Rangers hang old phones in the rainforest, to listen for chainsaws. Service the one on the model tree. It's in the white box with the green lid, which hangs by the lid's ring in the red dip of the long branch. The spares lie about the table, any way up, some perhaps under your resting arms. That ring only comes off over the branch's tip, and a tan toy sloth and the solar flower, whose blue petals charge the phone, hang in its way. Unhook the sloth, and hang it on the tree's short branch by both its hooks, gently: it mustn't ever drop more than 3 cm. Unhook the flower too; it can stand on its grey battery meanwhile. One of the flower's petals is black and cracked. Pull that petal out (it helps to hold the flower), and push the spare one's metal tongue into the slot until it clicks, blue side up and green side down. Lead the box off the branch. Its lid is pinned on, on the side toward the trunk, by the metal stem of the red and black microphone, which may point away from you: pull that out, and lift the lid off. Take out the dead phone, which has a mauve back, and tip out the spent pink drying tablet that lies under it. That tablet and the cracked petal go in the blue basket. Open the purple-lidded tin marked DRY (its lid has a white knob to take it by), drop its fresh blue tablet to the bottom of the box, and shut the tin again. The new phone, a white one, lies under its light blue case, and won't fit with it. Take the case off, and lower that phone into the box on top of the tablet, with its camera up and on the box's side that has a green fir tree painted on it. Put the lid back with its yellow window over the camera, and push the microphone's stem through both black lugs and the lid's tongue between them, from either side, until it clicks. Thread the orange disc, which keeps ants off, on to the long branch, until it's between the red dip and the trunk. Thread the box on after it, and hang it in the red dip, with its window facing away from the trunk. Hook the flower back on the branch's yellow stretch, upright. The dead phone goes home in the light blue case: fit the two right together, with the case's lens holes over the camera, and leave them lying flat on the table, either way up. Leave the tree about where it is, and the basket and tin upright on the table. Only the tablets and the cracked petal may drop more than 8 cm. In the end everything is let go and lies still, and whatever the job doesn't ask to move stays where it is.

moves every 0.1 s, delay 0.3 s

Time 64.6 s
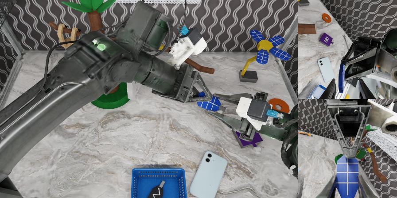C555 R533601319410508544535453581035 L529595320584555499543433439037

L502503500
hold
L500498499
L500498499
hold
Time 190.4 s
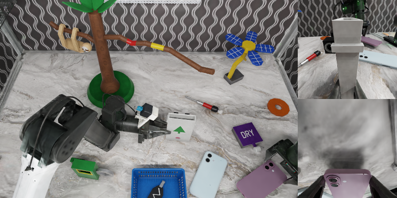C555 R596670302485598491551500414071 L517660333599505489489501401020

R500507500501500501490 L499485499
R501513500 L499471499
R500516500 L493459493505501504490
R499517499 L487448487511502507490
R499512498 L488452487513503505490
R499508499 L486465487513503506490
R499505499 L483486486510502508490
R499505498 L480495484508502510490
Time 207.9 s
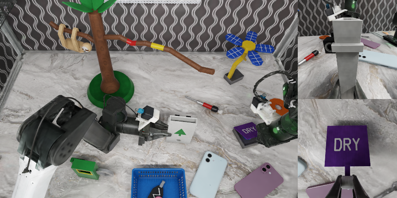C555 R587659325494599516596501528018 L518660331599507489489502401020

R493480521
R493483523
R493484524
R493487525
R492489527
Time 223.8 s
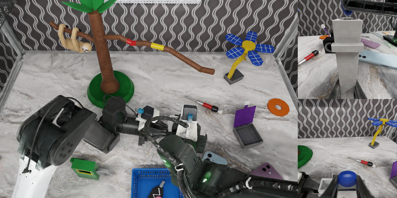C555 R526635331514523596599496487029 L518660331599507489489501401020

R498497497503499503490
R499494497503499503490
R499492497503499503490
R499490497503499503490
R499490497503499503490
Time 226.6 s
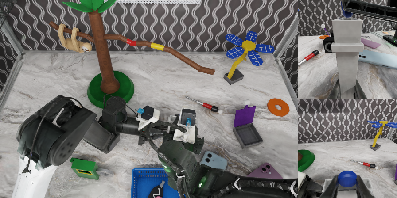C555 R524636331514517598599500486029 L518660331599507489489501401020

R499503500
R499503500
R499503500
R499503500
R499503500
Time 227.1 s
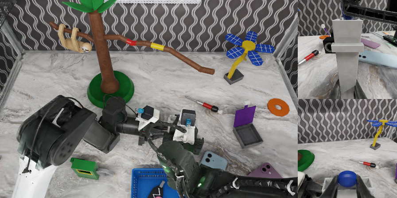C555 R524637331515517597599501485029 L518660331599507489489501401020

R499503500
R499503500
R499503500
R499503500
R499503500
R499503500499499499516
R499503500499499499516
R500503500499499499514
R500503500
R500503500
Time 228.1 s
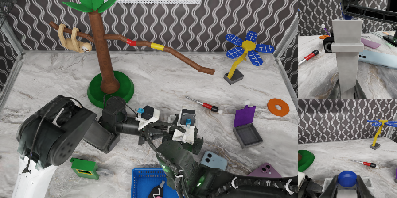C555 R524637331515517597599501484036 L518660331599507489489501401020

R500502500
R501502500
R501502500
R502488493498499499500
R503474486497498499500
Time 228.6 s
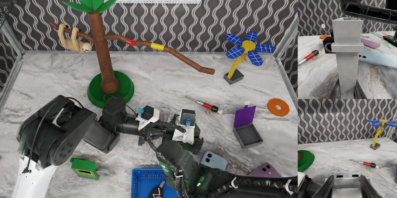C555 R524637331515517597599501484043 L518660331599507489489501401020

R518475486490496498500
R532477490486496501500
R543484495483495503500
R548494498480495502500
R531499498485495501500
R527501498484493501500
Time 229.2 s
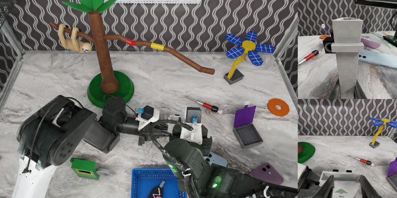C555 R529633327509529595600495492043 L518660331599507489489501401020

R529499501483492501500
R537492507483492502500
R538486510484490503500
R531488514483487503500
R529491517482486502500
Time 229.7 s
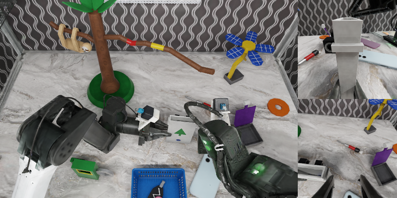C555 R547638327507555583600491498043 L518660331599507489489501401020

R514490513489487501500
R512491516490487501500
R516491520490487500500
R517487523494490500500
R521486527494491500500
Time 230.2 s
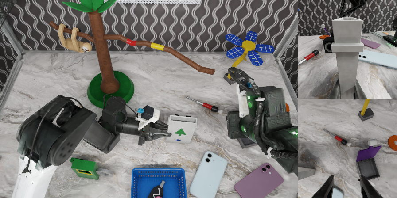C555 R562640332500577564600494506043 L518660331599507489489501401020

R519487524493490499500
R519487526493491499500
R520488523494493498500
R516490516495493498500
R515489515497494498500
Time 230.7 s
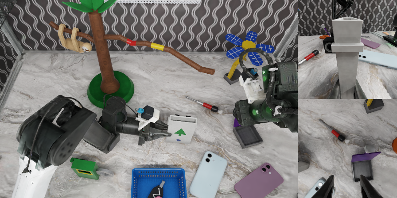C555 R570642340493588548599498517043 L518660331599507489489501401020

R514489514498495498500
R512488512500496498500
R510488511501497498500
R510488511501497498500
R511488512501498498500
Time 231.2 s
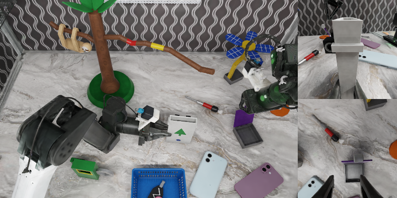C555 R575643345491593536597501524043 L518660331599507489489501401020

R512488513501498498500
R511489511502499498500
R509489509503499498500
R507488507504499498500
R506488508505500498500
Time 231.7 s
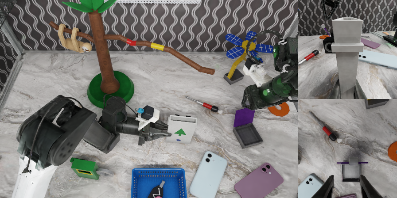C555 R577643347489595530596502527043 L518660331599507489489501401020

R506487509506500498500
R506487509506501498500
R506487509506501498500
R506488508506501498500
R504490507505500498500
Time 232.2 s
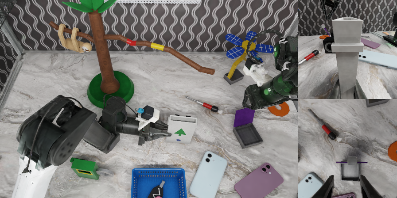C555 R578643347489595528596503528043 L518660331599507489489501401020

R503493505504500499500
R502493504503500499500
R502494503503500499500
R501495502
R501496500
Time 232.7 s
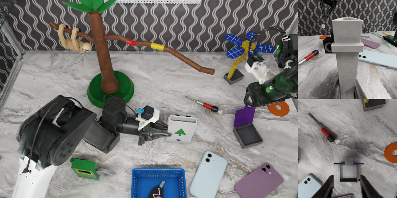C555 R579641349490595530596502528043 L518660331599507489489501401020

R501497499
hold
hold
R500502499
R500502499
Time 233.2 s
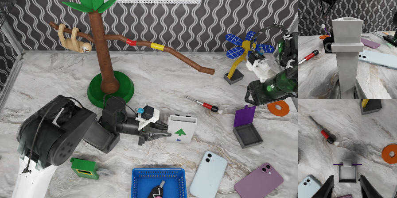C555 R579640349490594533596500528043 L518660331599507489489501401020

R500502499
R500502499
R500502499
R500502499
R500502499
R499512502
R498519504
R498524505
R497525506
R496524507
R496524507
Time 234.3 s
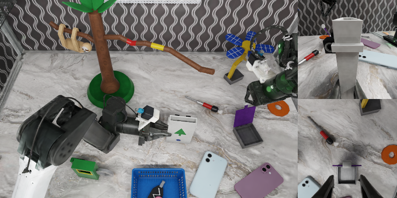C555 R579641350491594534596500528043 L518660331599507489489501401020

R496524505
R496522504
R496522503497500501500
R496522503497500501500
R495521503497500501500
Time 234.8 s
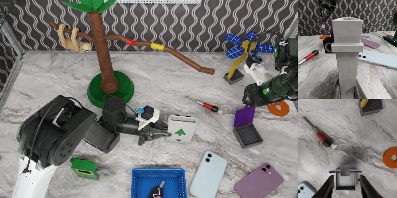C555 R580645352491593535596499528043 L518660331599507489489501401020

R495519501497500501500
R495516500497500501500
R496514499496500501500
R496513499496500501500
R495513499496500501500
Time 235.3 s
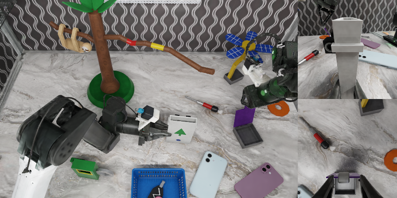C555 R580648353491593536596499528043 L518660331599507489489501401020

R496511499497500501500
R496506499
R497503499
R498502500
hold
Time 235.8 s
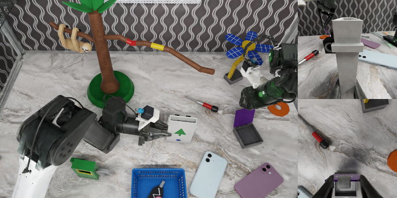C555 R579651353491594533596500527043 L518660331599507489489501401020

hold
hold
R499500499500500500466
R500500499500500500466
R500500499500500500481
R500500499500500500492
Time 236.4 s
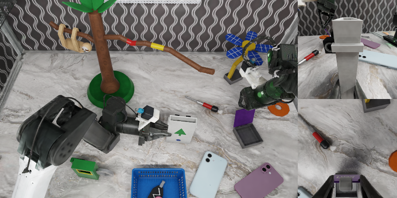C555 R579652353491594533596500527035 L518660331599507489489501401020

R500500499500500500492
R500500499500500500492
R501496495
R503493490
R504490485
R505488480
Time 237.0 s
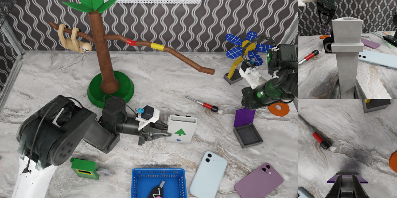C555 R579652353490594533596500527018 L518660331599507489489501401020

R506487474
R509488470
R510490467
R511493466
R511497467
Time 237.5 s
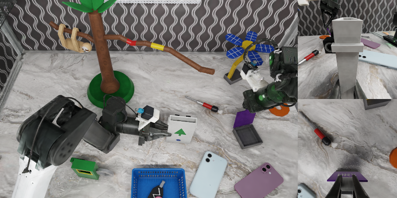C555 R579651349490594534596500527018 L518660331599507489489501401020

R511501467
R511505469
R510507471
R509509475
R509511479
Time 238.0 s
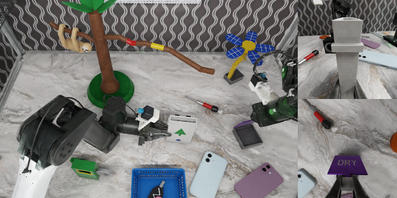C555 R582651337491594533596500527018 L518660331599507489489501401020

R508512483
R507512486503499501490
R506513489504499501490
R506514491504499501490
R505515493505499500490
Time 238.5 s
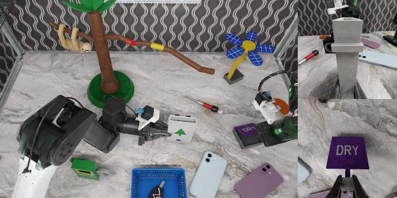C555 R586658325491595529596501527018 L518660331599507489489501401020

R504514496504499500490
R503509500504499500490
R503506502504499500490
R503506503503499501490
R503507503503499501490
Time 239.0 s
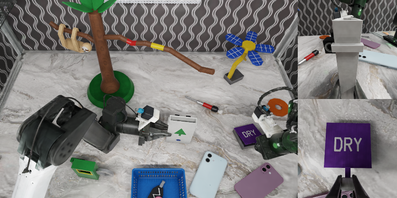C555 R587667321491595530596501527018 L518660331599507489489501401020

R503504504
R502504504
R502504505
R502506505
R502506505
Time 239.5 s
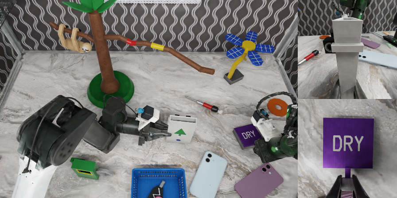C555 R587670320491595530596500528018 L518660331599507489489501401020

R502503506
R502500506503500501490
R502500504
R502500504
R502500504
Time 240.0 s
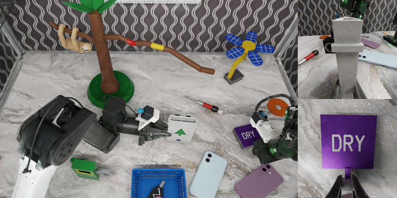C555 R587672320491595531596500528018 L518660331599507489489501401020

R502500504
R501500503
hold
hold
hold
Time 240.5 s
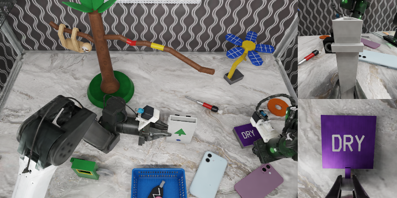C555 R587672321490594532596500527018 L518660331599507489489501401020

hold
R500500499500500500523
R500500499500500500523
R500500499499500500517
hold
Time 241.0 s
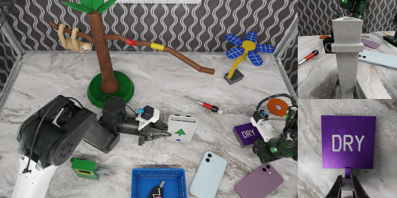C555 R588672321490594533596500527020 L518660331599507489489501401020

hold
hold
R500483494
R501468488499501500500
R489464484497508500540
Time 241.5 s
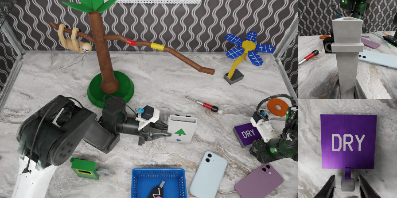C555 R588673321490594533596501527039 L518660331599507489489501401020

R477466483495514500540
R466481479490520500536
R462492475486524501515
R466495476486529500508
R469493479488531499500
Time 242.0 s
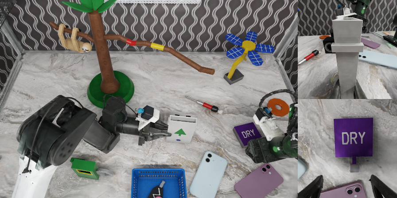C555 R583664317491594532597502522081 L518660331599507489489501401020

R469490482490532498500
R469490483490533498500
R469491483490533498500
R473494483489531498500
R482496486491526497500
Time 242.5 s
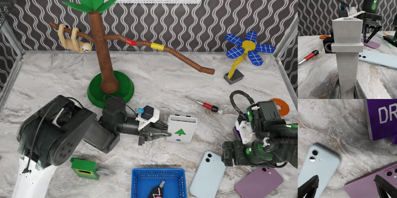C555 R565663309494598517600507498092 L518660331599507489489501401020

R486495488493523497500
R488495490495519496500
R488495492496516496500
R490496493496514496500
R494496495497511497500
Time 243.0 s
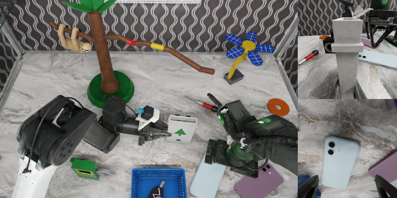C555 R554662303496600506595505469092 L518660331599507489489501401020

R496496496498509497500
R496496496498508497500
R494496496498507497500
R493496496497506498500
R493496496498506498500
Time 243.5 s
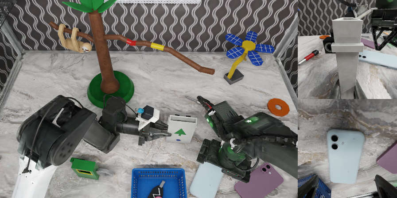C555 R549661301498600502590503457092 L518660331599507489489501401020

R496496496498504498500
R498496496499503498500
R500496498
R501497498
R501497499
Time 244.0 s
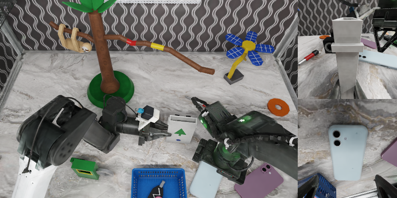C555 R547661300498600499587502451092 L518660331599507489489501401020

R501497499
R501497499
R501498500
R502499500
R503500500
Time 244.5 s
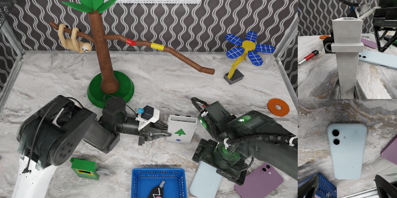C555 R546661300498600499587501450092 L518660331599507489489501401020

R502500501
hold
hold
hold
hold
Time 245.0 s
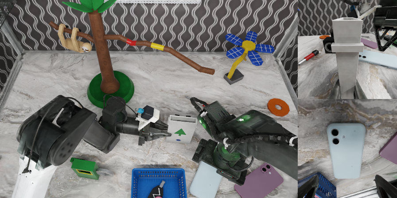C555 R547660299499600499587500450092 L518660331599507489489501401020

R499512501
R499522501
R499524501
R500526499
R499522501
R499517501
R499516500
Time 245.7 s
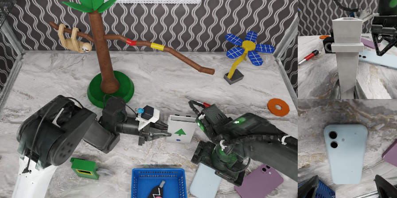C555 R547665300500600498587499450092 L518660331599507489489501401020

R500515500
R500516499
R501513498
R501512498
R501512497
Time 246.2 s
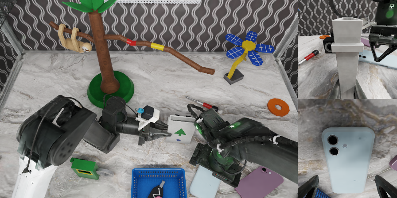C555 R546670300500600499587500450092 L518660331599507489489501401020

R501514497
R502514496
R501510497
R501507497
R501506497
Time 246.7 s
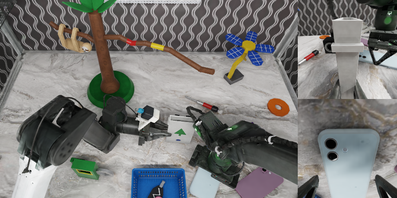C555 R546673301500600499587500450092 L518660331599507489489501401020

R502506496
R502505496
R502504496
R501502498
hold
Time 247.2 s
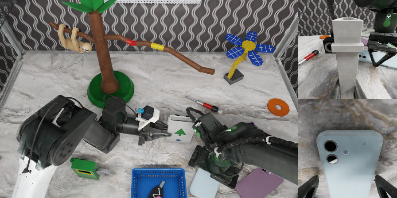C555 R546674301499600500587500450092 L518660331599507489489501401020

hold
hold
hold
R500500500500499500460
R500500500500499500460
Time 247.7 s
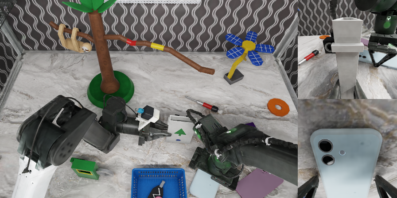C555 R547675300500600499587500450092 L518660331599507489489501401020

R500500500500499500460
R500500499500500499460
R500500499500500499460
R500495499
R501490500
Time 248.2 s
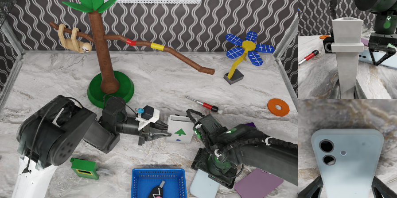C555 R546675300499600499587500450077 L518660331599507489489501401020

R501484500
R500478501
R499468503
R498461504
R499458503
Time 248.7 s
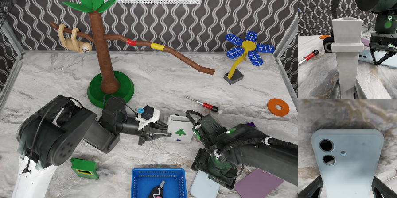C555 R547674299501600498587498451077 L518660331599507489489501401020

R501458501
R516470493502507501490
R531481487503513502490
R534490486504514502490
R538497485503517501490
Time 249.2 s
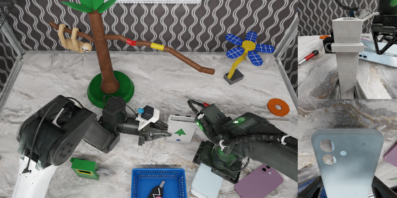C555 R546663300500600500587500451077 L518660331599507489489501401020

R536501487504518501490
R535502489505518502490
R537502489507518502490
R535501492507517502490
R533501493507516502490
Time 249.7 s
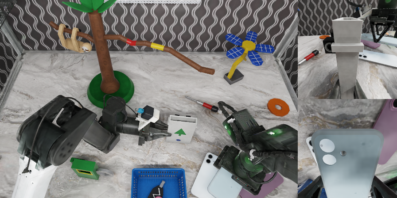C555 R560661294499600504576503435077 L518660331599507489489501401020

R521500497505509502490
R516502498505506502490
R513503499505505502490
R514504499505505502490
R512502501505504503490
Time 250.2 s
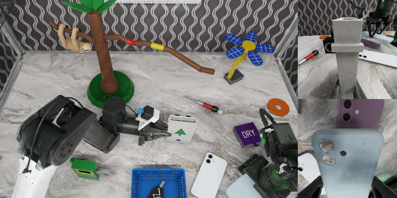C555 R573662290499600510559508420077 L518660331599507489489501401020

R508500504505503503490
R504502505505501502490
R500504506505499502490
R499506506505499502490
R499506507505500502490
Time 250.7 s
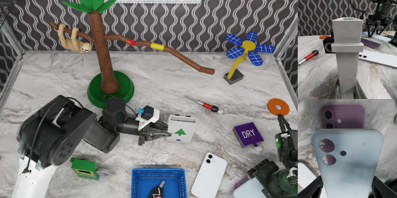C555 R579664287499599511552510415077 L518660331599507489489501401020

R500505508505500502490
R500502508505500501490
R500499509504500501490
R499498508504500501490
R499498507504500501490
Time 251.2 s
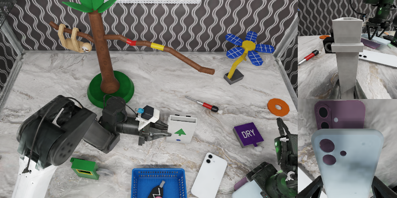C555 R579668287499599511553510416077 L518660331599507489489501401020

R499497507504500501490
R499497506504500501490
R499497505503500501490
R499498504
R499499503
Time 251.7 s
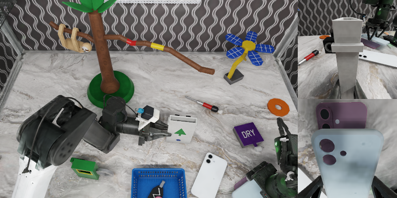C555 R579668287499599513553511416077 L518660331599507489489501401020

R500499502
hold
hold
hold
R506501504
